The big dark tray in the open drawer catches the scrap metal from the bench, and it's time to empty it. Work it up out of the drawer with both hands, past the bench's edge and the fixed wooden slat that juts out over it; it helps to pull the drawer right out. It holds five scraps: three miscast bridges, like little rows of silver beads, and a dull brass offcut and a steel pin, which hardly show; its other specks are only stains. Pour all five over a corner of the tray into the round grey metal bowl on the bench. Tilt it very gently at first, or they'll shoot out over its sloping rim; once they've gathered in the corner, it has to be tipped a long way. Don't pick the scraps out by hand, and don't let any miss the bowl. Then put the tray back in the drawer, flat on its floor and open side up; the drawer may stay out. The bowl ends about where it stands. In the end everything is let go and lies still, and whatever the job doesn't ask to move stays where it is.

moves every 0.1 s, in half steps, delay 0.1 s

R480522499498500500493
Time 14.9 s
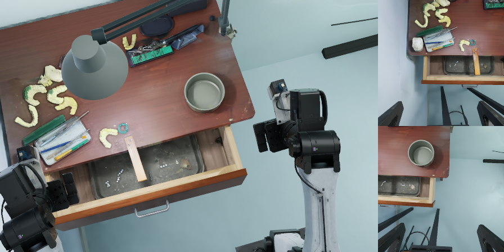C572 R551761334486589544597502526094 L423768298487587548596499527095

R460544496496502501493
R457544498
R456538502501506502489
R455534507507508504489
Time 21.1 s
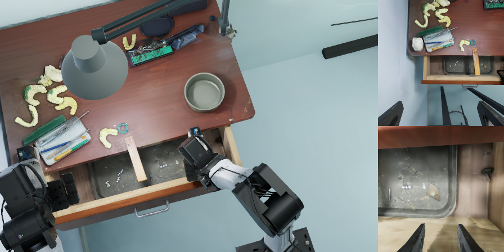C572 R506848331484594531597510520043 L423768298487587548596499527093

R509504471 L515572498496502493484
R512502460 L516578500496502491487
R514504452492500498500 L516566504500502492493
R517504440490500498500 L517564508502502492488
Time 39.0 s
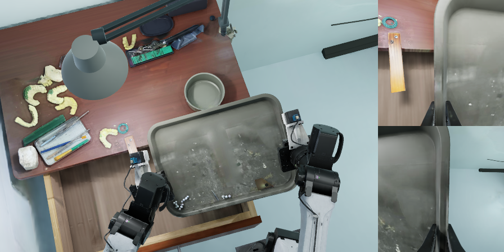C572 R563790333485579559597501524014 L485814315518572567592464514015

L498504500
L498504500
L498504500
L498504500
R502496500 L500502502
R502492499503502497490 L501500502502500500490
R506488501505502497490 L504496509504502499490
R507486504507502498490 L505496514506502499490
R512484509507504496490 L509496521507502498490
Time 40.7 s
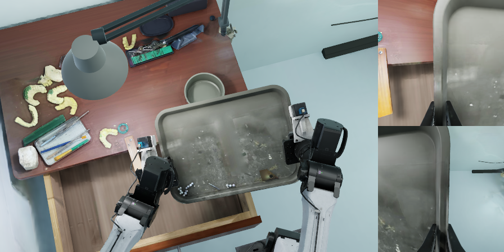C572 R567787338491577563598497518014 L490815325521571567593465508015

R524482537503508497490 L527488558506510491490
R524482537503508497490 L527488558506512491490
R524482537502508499490 L527488558506512491490
R524482537504508499490 L527486558506512491490
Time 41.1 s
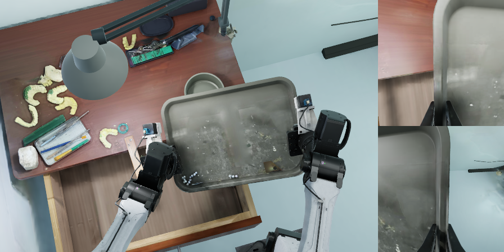C572 R571786342495578563599495514014 L493815333525571566593463505015

R524484537504508499490 L527486558506512491490
R522484536502508499490 L527486558506512491490
R522482536503508497490 L527488558505512489490
R522482536503508497490 L527486556505512489490
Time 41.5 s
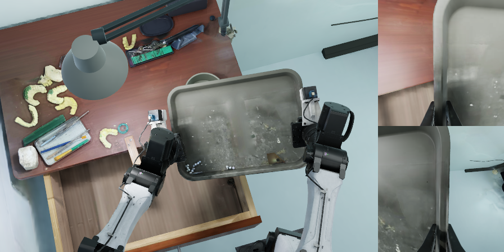C572 R574785347499577563599494509014 L496815341528570565593462500015

R522486534502508499490 L526488554504512491490
R520486534502506499490 L524488551504510491490
R520486534502506499490 L524488551504510491490
R519486531502506499490 L524490551502510490490
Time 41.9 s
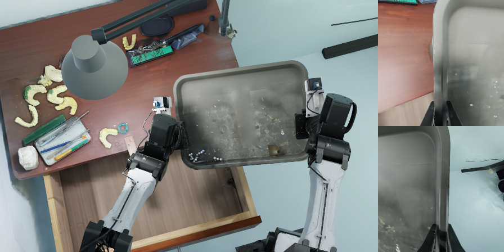C572 R577784351502577564600493505014 L500814349532570564592461496015

R519486531500506498490 L524490551502510490490
R519486531500506498490 L523490549503510488490
R517486531501506496490 L521492548503510488490
R516488529500506498490 L521492547502510490490
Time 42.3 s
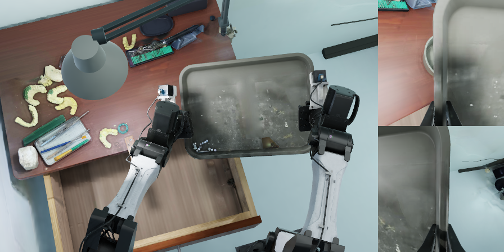C572 R580782355506577564600491501014 L503814356535569563591460493015

R516488529500506498490 L521492548502510490490
R517488531500506498490 L520492546502510490490
R516490529500506498490 L518492546502510490490
R514490528500506498490 L518494544502510490490
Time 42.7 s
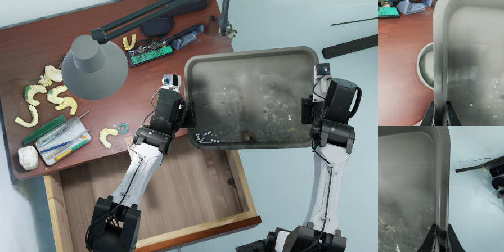C572 R582781359509577564599490498014 L506813363538569562591459489015

R514490526501506496490 L518494544503510488490
R514488526501506496490 L517494541503510488490
R514488526501506496490 L515494541503508488490
R514488528501506496490 L515492541503508488490
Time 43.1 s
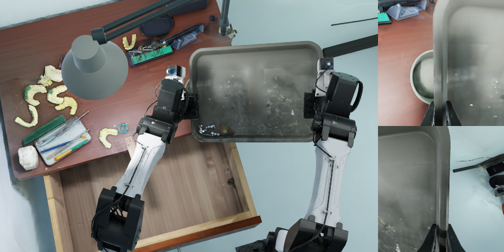C572 R584780362512577563599489494014 L508813369541568560590458486015

R512488526501506496490 L513492540500508490490
R513488524499506498490 L513494538500508490490
R511490521499506498490 L512496534500508490490
R509490521499506496490 L511498530501508488490
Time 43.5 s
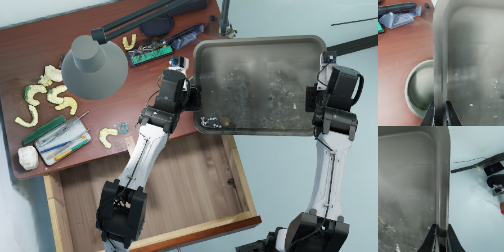C572 R586778365515576563599488491014 L511813374544567559589457483015

R508494516499506496490 L508500525500508490490
R507494514 L507498520500506490490
R507492512 L507496520500506490490
R509490515499504496490 L507496520500506490490
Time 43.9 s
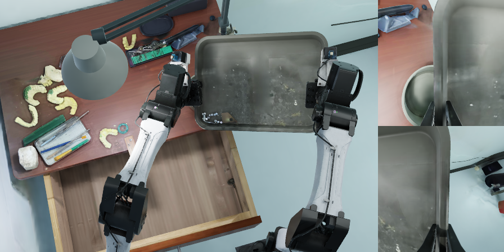C572 R586778367517576563599487490014 L512813377546567558588456482015

R507492514 L506496518500506490490
R505492514 L504498516501504488490
R505494512 L504500516501506488490
R506490510499504496490 L506498516501506488490
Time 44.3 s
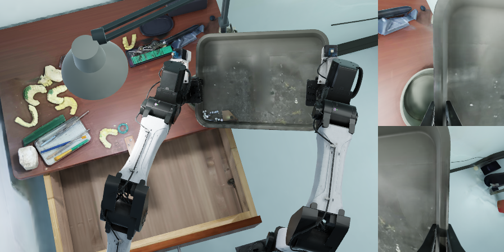C572 R587777368518576562598486489014 L512813379547567558588455481015

R506488510 L506496516501506488490
R504490509 L503496511501504488490
R504494509 L501496511502504490490
R504496509 L502498509502504490490
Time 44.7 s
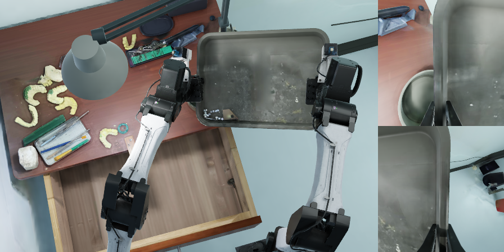C572 R587776368519576562598485488014 L513813379548567557587454481015

R504496507 L502498509502504490490
R506496510 L502496509502502490490
R506496508 L502492509504502493490
R507498506 L504490507504502493490
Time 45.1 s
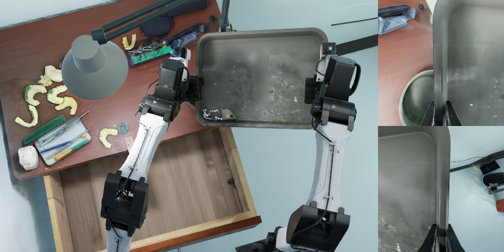C572 R586776369518577562598485489014 L512813380549567556586453481015

R508498502 L507490504503502495490
R508500502 L508490502
R506500501 L506490501
R506502499 L504492501
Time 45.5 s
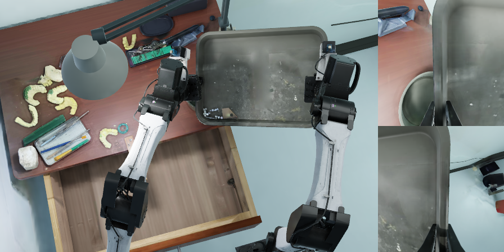C572 R586775369519576562598485489014 L512813380550566557585452480015

R506504499 L504492501
R506504499 L504494501
R506504499 L502494500
R504504499 L502494500
R504504499 L502494500
R504504499 L502494500
R504504499 L502494500
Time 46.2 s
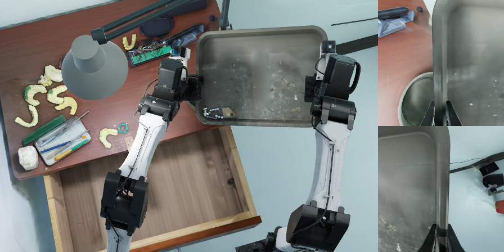C572 R586775370519576562598485489014 L513813381550565557585452479015

R504504499 L502494500
R504504499 L502494500
R502504499 L502494500
R502504499 L500494500
R502504499 L500496500
R502504499 L500494500
R502504499 L500494500
R500498498503502497490 L501494504503500497490
R499492498503502495490 L501492506503500495490
R494480499508502492490 L501490515508502492490
R490470498511504488490 L502486519511502488490
R486460497514504485490 L502484525514504485490
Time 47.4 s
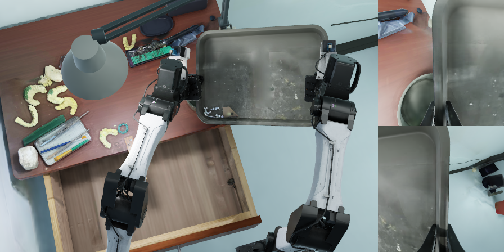C572 R586774370519575564598484489014 L513813381551563558585451479015

R485450492517506482490 L505484528517504482490
R483448492517506480490 L507484531519504480490
R483450492517506480490 L507486531519504480490
R483456494519506480490 L504486532519504482490
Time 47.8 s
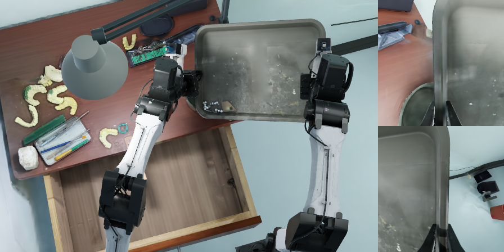C572 R583769371524568569597479487014 L512811385555556562581447475015

R483458496519506480490 L502486533521502482490
R480460497521504482490 L500486533521502482490
R480460499521504482490 L498482533523500483490
R480460499523502483490 L498482533523500483490
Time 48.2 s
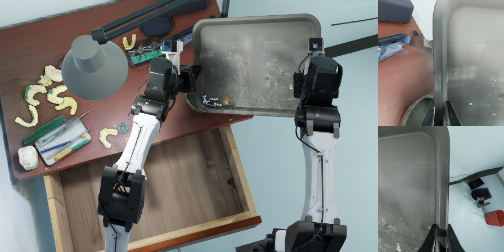C572 R579765372528561574595474485014 L511810390559547566578444470015

R480460499523502483490 L498480533523500483490
R481460502521502482490 L499482531523498483490
R481460503521500482490 L499482531523498483490
R479460503519500482490 L497484528521498482490
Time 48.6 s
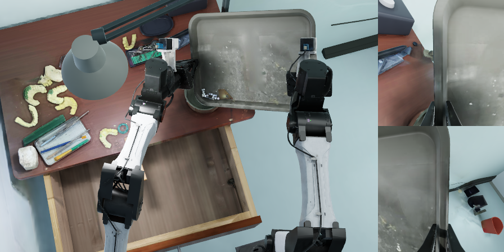C572 R575762374530552580594470484014 L510809395560537571575442467015

R479460501519500482490 L500484527521498482490
R479458501517500482490 L500484525519498482490
R478456499517500482490 L501484523519498482490
R476456496515502481490 L501484521517498482490
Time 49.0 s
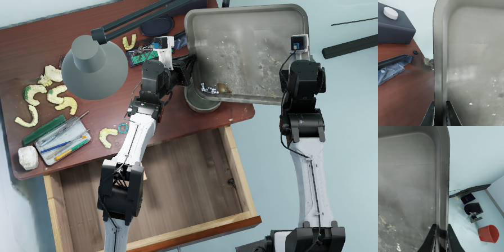C572 R571759376531544584592465484014 L509809399560528575572440465015

R476456496515502481490 L499486520517500482490
R475456494515502479490 L500486516515500481490
R475456492515502479490 L500486516515500481490
R472452489515502479490 L501484513515500479490
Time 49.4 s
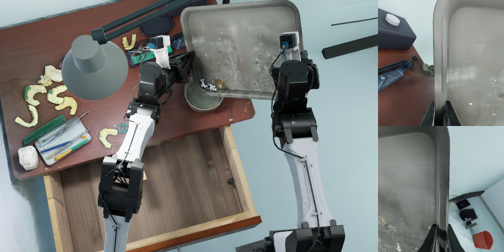C572 R567756377533538587590459484014 L508809402561520577568437463015

R473448485514502479490 L503482511515500479490
R472446481514502477490 L504480507517500480490
R470446478514502477490 L503480505518500478490
R467448473514502477490 L500482500518500478490
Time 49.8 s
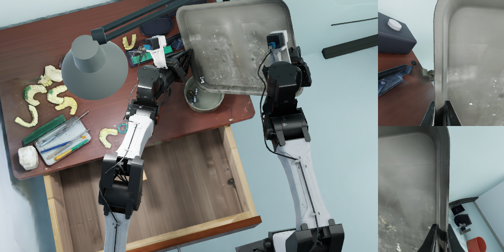C572 R561751378535530589586452483014 L507808404561512578563433461015

R466452469514502477490 L499486498515500479490
R468458463515502479490 L498488491517500480490
R469460459515500479490 L497488489517498480490
R469464457517500480490 L493486486519496480490
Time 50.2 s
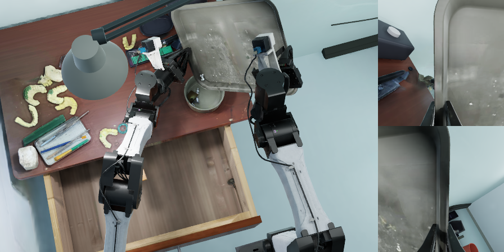C572 R555746375536522591582446481014 L505806404560502580558430458015

R472464456517498482490 L491484485521496482490
R481470467514500485490 L495486488516498485490
R483472469514498487490 L495486488515498487490
R485474469514498487490 L495488486515496489490
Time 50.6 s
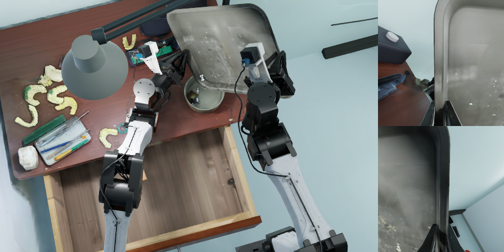C572 R550744371535513593578441479014 L504804403559493581554429455015

R487478468511498488490 L497490487515496489490
R489480470511498490490 L497490487515498489490
R488480472511498490490 L497490489515498491490
R488482472511498490490 L497492489515498491490
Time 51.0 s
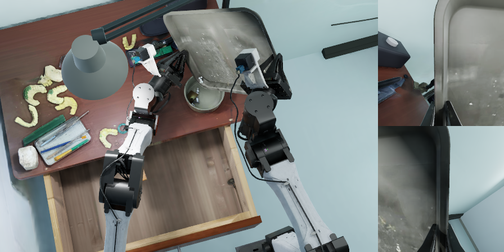C572 R548742368534507594576440477014 L503803402557487581552429453015

R492484475508500492490 L499494489512498493490
R491484477508498492490 L499496489512498493490
R491484477508498492490 L499496489512498493490
R495486480506498493490 L500498490510498492490
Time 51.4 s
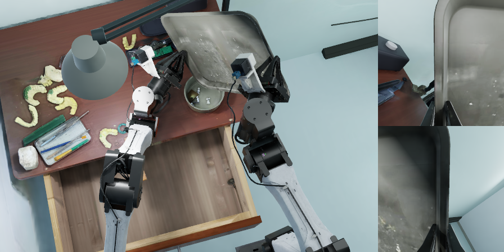C572 R546741366533503594575439476014 L502802401555483582551430451015

R498486483504500493490 L502498490508500494490
R499488485503500495490 L502500492507500496490
R502490484 L502500492507500496490
R502490484 L502502492507500496490
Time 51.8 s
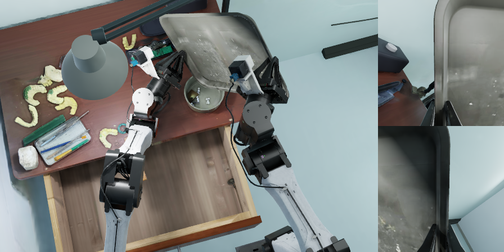C572 R545741366532501595575438476014 L502801401554481582551430450015

R504490484 L502500492507500498490
R503490486 L501498494
R504490491
R503494495
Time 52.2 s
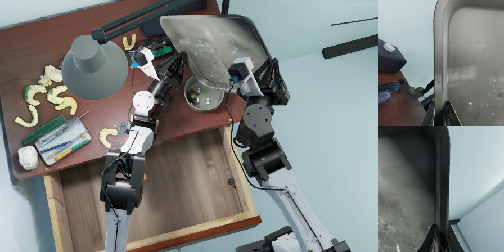C572 R545740364532500595574437475014 L502801400554478581549430448015

L500506502
L500506502
L500506502
L500506502
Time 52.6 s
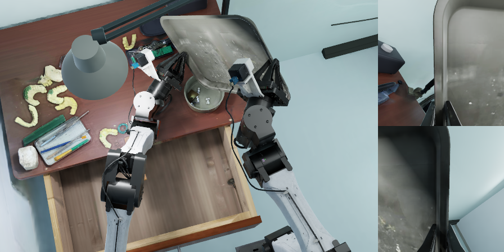C572 R546740364532500595573437475014 L503801400554477581549430448014

L500504502
L500504502
L500504502
L500504502
L500504502
L500504502
L500504502
L500504502
L500504502
L500504502
L500504502
L500504502
R502500499498500501490 L499502496497500503490
R507502498495500505490 L499502487495498505490
R516504494489498510490 L494502466487496511490
R525504490484496517490 L488494448482496516490
R531496483480492522490 L482474432478492521490
R532488477479490528490 L480458423480492524490
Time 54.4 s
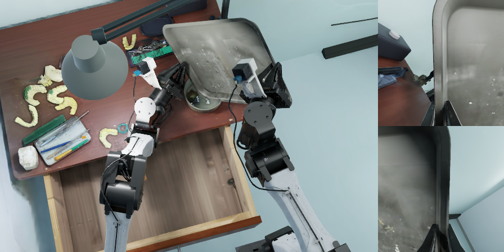C572 R549745364533509594575437480015 L503807393555488583552428455014

R522484479486490521490 L483458444487494517490
R520502478482492522490 L486474441483496518490
R520522478476494523490 L486496433475496519490
R517530480472492522490 L483506428471496518490
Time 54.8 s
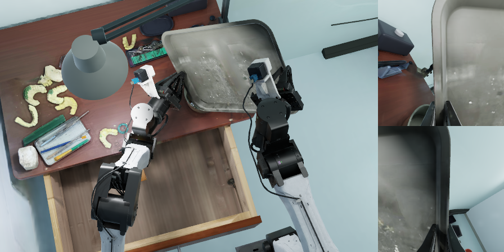C572 R554744361530521593581443486015 L501804383554500584561431461014

R514530475471492524490 L484502424471496518490
R513534470471494524490 L483504420471496518490
R512542468470494523490 L482510413467496517490
R511550464468494523490 L483516411465496516490
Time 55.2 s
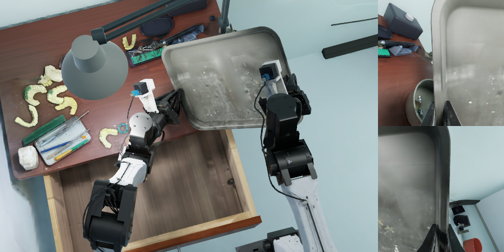C572 R558750358526537589586450495015 L499807371552517583568432472014

R509554463466496522490 L483518409463496516490
R507556463466496522490 L483522409463496516490
R506562460464496522490 L484526407461496515490
R504568460462496521490 L483530403459496515490
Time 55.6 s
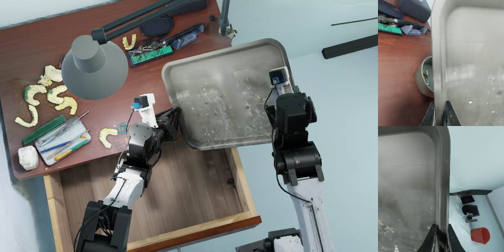C572 R561757354522553582590458503015 L497811358550535579574435482014

R502568459462496520490 L482532405460494513490
R498574458460496519490 L481536403458494512490
R496580456458496519490 L481540401456494512490
R494584457458498519490 L481544401456494512490
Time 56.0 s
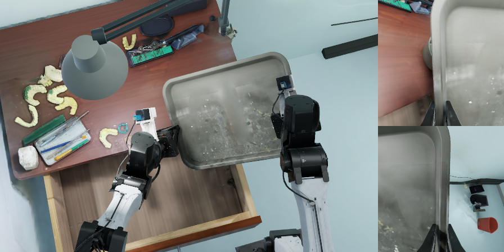C572 R564765349519566573593465508015 L497814346548550573578438491014

R491594454454498518490 L478552396452494511490
R489602452453498517490 L477560391450494510490
R488606450451498517490 L477562391450492510490
R487608445451498515490 L476564389448492510490
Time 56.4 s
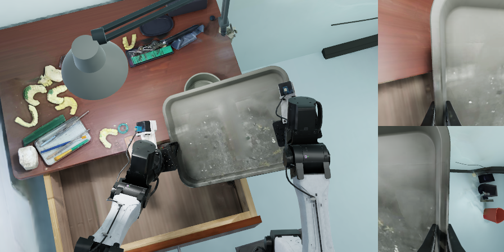C572 R565775344516578561595471512015 L495819334546563563581441500014

R483608442451498515490 L474564389446492509490
R482606440452498513490 L472562388448492510490
R477606437450500512490 L471564386447492507490
R471606433448500510490 L468566381447490505490
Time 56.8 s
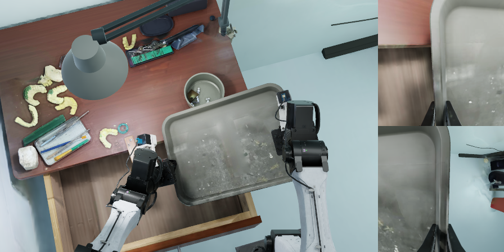C572 R565788339513588546596477516015 L494827322544575550583445509014

R473594436452500509490 L469558391452490505490
R463592433455500507490 L462556394452492505490
R457590432455502507490 L456552396453494505490
R463574441463502507490 L460540412460494504490
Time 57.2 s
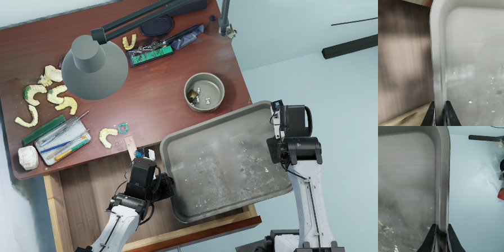C572 R563799333512594530596481519015 L491834310543583537584449518014

R455574439461504507490 L452538412460494504490
R447572438463504509490 L445536412459494506490
R454562443465504508490 L451530422464494505490
R447566440465504508490 L443526422463494507490
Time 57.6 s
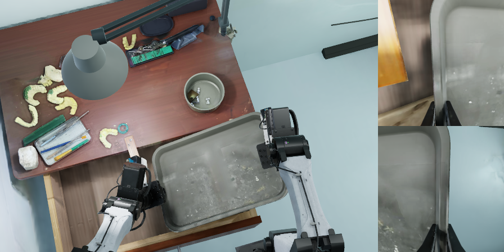C572 R557808329510597521597485520015 L484839303541587528585452523014

R437566437465504510490 L434522424463496507490
R449556440467506508490 L443518430468496506490
R443558440467506510490 L438514433467496508490
R437558439464506512490 L431510438467496510490
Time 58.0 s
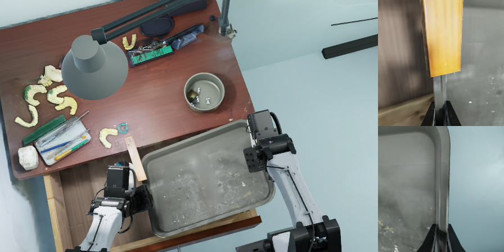C572 R549815327507599515597490521015 L475842300538590523587457525014

R446552441467506510490 L442508442467498508490
R442556444468508513490 L435506447468498513490
R436558441468508513490 L430502452469498515490
R448552442469506511490 L442502451470498513490
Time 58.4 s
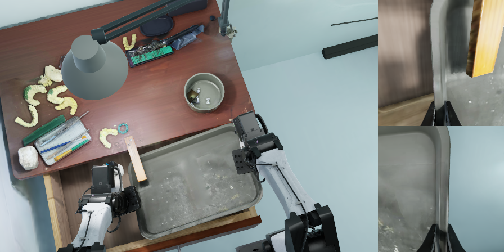C572 R541820327503599511598495521015 L466843298535592519588461526014

R443558447468508513490 L435504455471496516490
R441564446468508515490 L431504460471498516490
R452556445468506513490 L444504459474496514490
R448562450472508514490 L441508465477498517490
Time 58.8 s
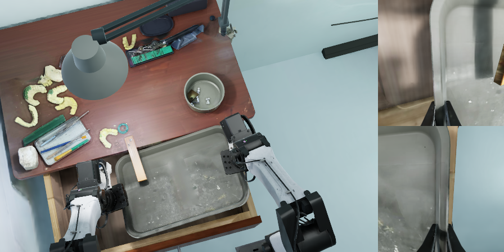C572 R533827327497600508598501520015 L456844299530594515591467526014

R440564458478506515490 L436508476483496520490
R449556463478506513490 L446504478483496518490
R447562474485504517490 L441512488489494520490
R443566482491504518490 L439516495495494521490
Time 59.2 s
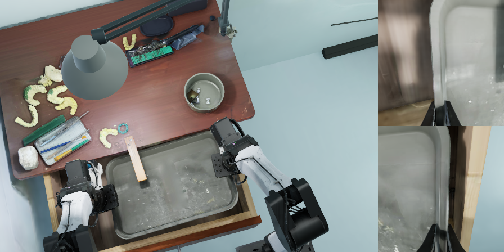C572 R526834326492599506598507518015 L448847299525596513593472526014

R455558472488504514490 L451514488494492517490
R456568471490504514490 L455528481494492517490
R456578469493502513490 L456540479498492516490
R460592463497502514490 L459558473502490515490
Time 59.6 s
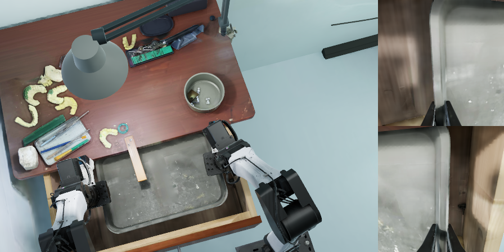C572 R519841330485598514597513519015 L440850304518596521594477523014

R464596460497502512490 L465570467503490513490
R473592460501502511490 L472570470507492512490
R474586465506502510490 L474568479512492511490
R481560469500502508490 L482544483506492510490
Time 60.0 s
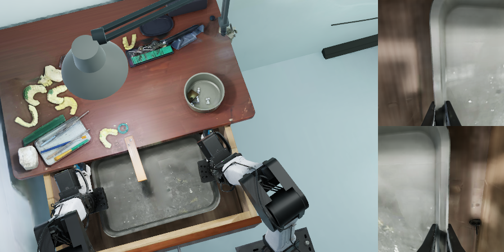C572 R515854328480596521597516521015 L436861302514595528595480522014

R487554468499504506490 L486540482504492507490
R489550469497502505490 L488538483502492507490
R494556459495502505490 L493546471501492504490
R499554452487502503490 L497542464495492503490
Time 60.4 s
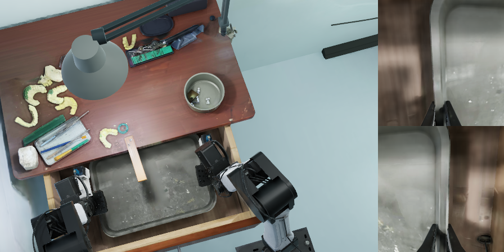C572 R513861329478593530596516522015 L434868304511593536596481521014

R499546452487502503490 L498532465493492502490
R498538458487502503490 L499526471493492502490
R499538454485502502490 L499526469491492502490
R502540449482502500490 L503528462487492501490
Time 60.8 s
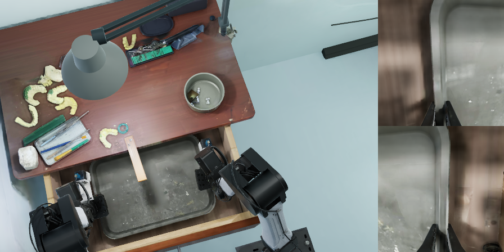C572 R512865328477591533596516523015 L433873303510591539596481520014

R505540448479502501490 L504528460485492501490
R505540446479504501490 L504528460485494501490
R507538446479504501490 L504526460485492501490
R505534446477502501490 L504520460485492501490
